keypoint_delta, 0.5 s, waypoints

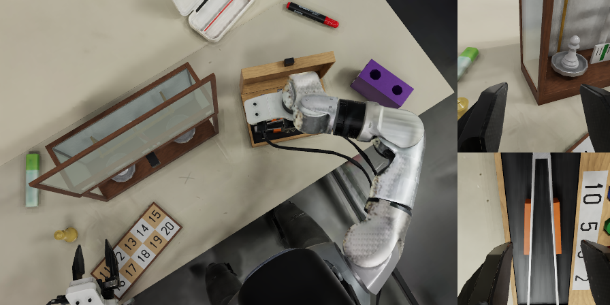R 117 881 232, -6 100 -2, -17 1 99, 42. L -247 821 -30, -21 21 95, 98 -1 21, 46. Camera 952, 0 98 18, 100 0 0

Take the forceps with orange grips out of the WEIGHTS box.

R509542501500499505500499496 L500500500505500501496500499
